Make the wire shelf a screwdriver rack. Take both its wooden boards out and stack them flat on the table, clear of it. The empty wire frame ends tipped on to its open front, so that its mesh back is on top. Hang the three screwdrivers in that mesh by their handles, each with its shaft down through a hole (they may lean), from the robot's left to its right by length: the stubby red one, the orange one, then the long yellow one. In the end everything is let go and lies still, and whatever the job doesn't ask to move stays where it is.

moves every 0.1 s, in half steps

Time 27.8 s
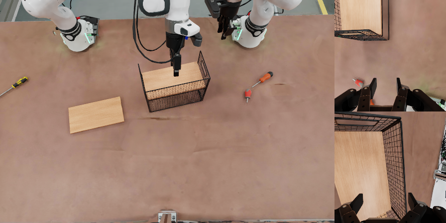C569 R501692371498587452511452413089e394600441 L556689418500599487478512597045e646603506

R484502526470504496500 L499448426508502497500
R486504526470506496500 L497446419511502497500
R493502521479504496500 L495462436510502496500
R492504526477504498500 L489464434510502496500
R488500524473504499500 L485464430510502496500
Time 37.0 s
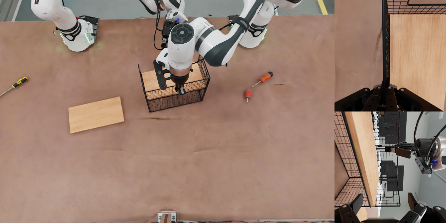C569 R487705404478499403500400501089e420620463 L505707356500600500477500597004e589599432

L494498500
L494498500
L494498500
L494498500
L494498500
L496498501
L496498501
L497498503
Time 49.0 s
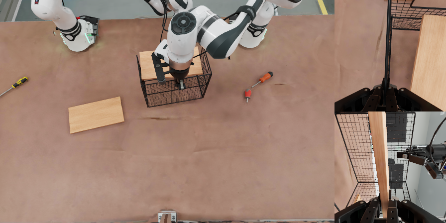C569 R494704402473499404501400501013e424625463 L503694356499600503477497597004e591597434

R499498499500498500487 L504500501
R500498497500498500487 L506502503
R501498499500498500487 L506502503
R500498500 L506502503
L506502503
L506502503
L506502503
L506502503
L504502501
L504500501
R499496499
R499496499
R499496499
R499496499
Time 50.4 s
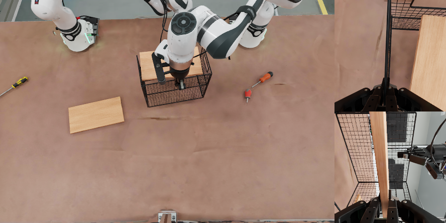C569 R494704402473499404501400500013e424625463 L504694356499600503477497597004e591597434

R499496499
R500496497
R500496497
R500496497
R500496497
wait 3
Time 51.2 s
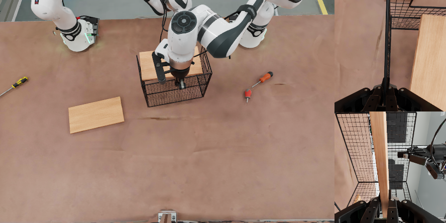C569 R494704402474499404501400501013e424625463 L504694357499600503477497597004e591597434

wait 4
L505502469
L512502439
L510502438
L511504416
L508506402
L500508414
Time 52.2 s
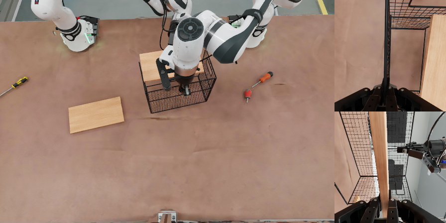C569 R494704401474499403501400501013e424625463 L508693348499600502475498597004e591599431

L498508404
L495508398
L493506412
L493506404
L494506400
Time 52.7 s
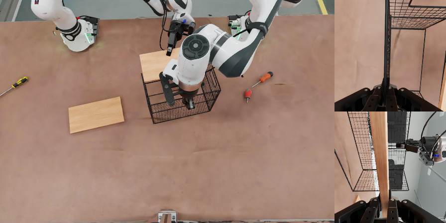C569 R494704401474499403501400501013e424624462 L512693334500600502475498597004e589604424

L490508415
R472506492507500501490 L491508408
R444510480513500501490 L491510403499506501496
R439510477516500501490 L489510414
R424514469520500500490 L483502431490506499496
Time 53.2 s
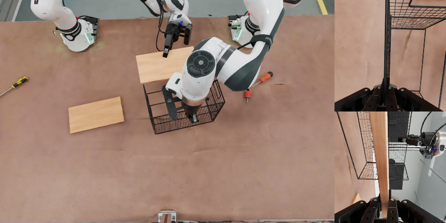C569 R488704399474500403503400499013e421621461 L514693320500600501475499597004e587610417

R416514466523498500490 L479494452482508496496
R410516466524498498490 L475488468474508495496
R402516466525498500490 L470480485469508495496
R400516468527498498490 L472474501465506494496
R402514469527498498490 L478472512465506494496
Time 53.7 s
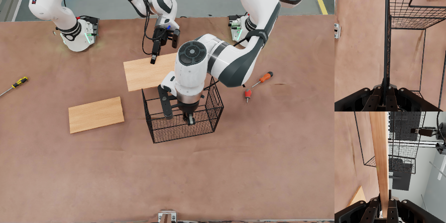C569 R473707392475511404506401487013e411609457 L511689315503599485479515597004e586609419

R403514471527498498490 L485472519463504492496
R403514471525498500490 L489474520462504494496
R408512472524498498490 L492476517462504494496
R410512469524498501490 L490480516460506495496
R415510468524498501490 L489482514460508495496
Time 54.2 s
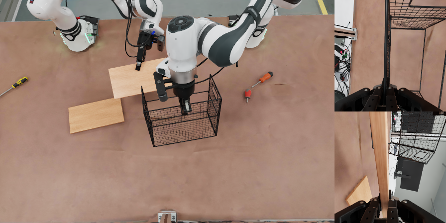C569 R454711386475524406507404474013e397599454 L509684319508593464483537591004e588602429

R420508465524496501490 L486484514460508495496
R423506459523496502490 L483486514459508497496
R426504456523494502490 L482486516459508497496
R431502453521492501490 L480486515460510498496
R433504452521490501490 L478488515460510498496
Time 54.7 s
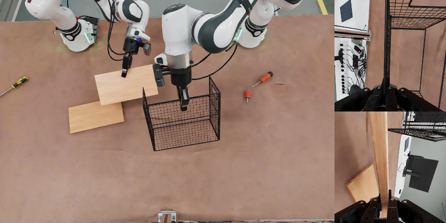C569 R437715379474536410509408461013e385593453 L509683323511582443486558581004e589597436

R433504449520490500490 L478490515460512498496
R434502450518490501490 L476490513460512498496
R435502449518492501490 L475496515460512498496
R437502447518492501490 L475498515459512497496
R440502447518492501490 L475498515460514498496
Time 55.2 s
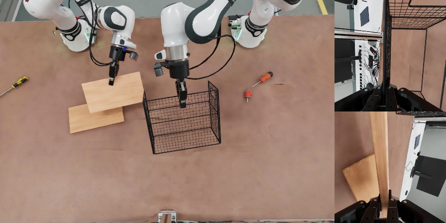C569 R423719371474545414511413451013e376590453 L508685326512568427490574567004e590596440

R440504445518492501490 L473502516460514498496
R440504442518492501490 L475504517459514497496
R442502442517492500490 L476504516459512497496
R441502440517492500490 L479510516457510495496
R439502439517492500490 L478514512457510495496
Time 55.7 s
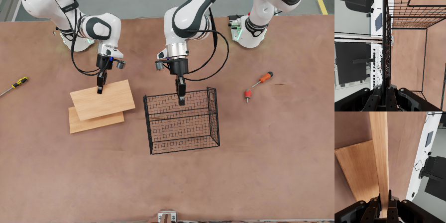C569 R407724362475555421514421441013e368589451 L508690331509548413493588547004e587596442

R441502440517492500490 L475520509459510494496
R439502439517492500490 L472530506456510494496
R438500437517492500490 L470540508455510492496
R445498439514492500490 L469538506456510494496
R471490450508494500490 L469550509452510492496
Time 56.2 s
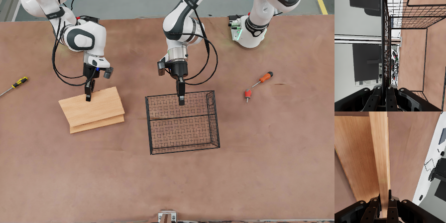C569 R392728354475564427516429432013e364589448 L508699334507527404496596527004e580600441

R495484459503494500490 L468554510449512492496
R515480467499492499490 L469540506456510494496
R521480470499492499490 L469538503463510495496
R519480471497494497490 L469528501469510495496
R519480471497494497490 L470518496473508496496
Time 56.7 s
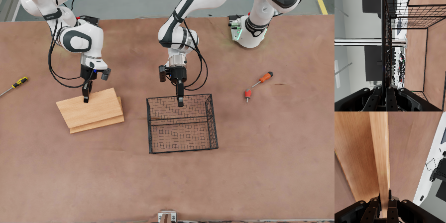C569 R391727353475565428516429431013e364589448 L507710337505509401499600509004e568609438

R515482473 L473512493477508498496
R508488483 L473514493480506498496
R500496492 L474516492484506499496
R496502499 L476518493486506497496
R496504501 L476520493489506497496
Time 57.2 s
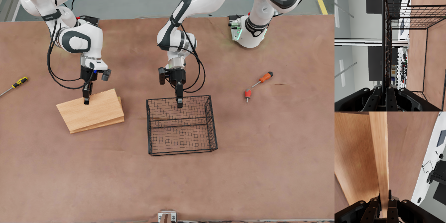C569 R393725350477564427517428432013e364589448 L507713337505505400498600505004e565612437

R497504503 L477524495489506497496
R499502501 L479528496491506497496
R500502503 L479530496491506497496
L480528498491506497496
L480524498493506496496
